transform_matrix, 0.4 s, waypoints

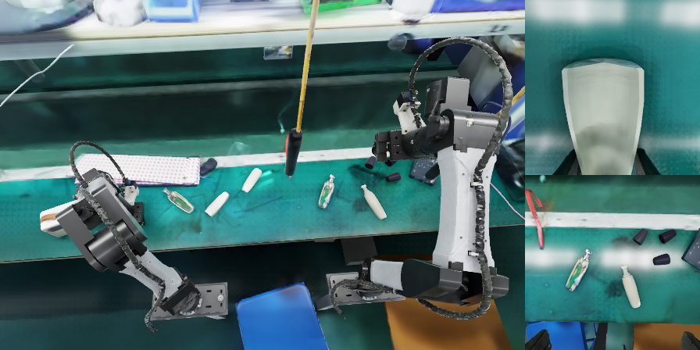R 274 -297 314, 45 -1 -89, 1 -100 1, 93. L 241 433 17, -2 0 -100, 3 -100 0, 40. Camera -87 49 895, 47 -3 -88, -7 -100 0
right matrix: 0.894 0.007 0.448 0.274 0.011 -1.000 -0.007 -0.297 0.448 0.011 -0.894 0.314; gripper: 0.093
left matrix: 0.999 0.027 -0.018 0.241 0.027 -1.000 -0.004 0.433 -0.018 0.003 -1.000 0.017; gripper: 0.040

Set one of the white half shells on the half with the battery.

right matrix: 0.894 0.007 0.448 0.274 0.011 -1.000 -0.006 -0.297 0.448 0.011 -0.894 0.314
left matrix: 0.999 0.027 -0.018 0.242 0.027 -1.000 -0.004 0.433 -0.018 0.003 -1.000 0.017; gripper: 0.030
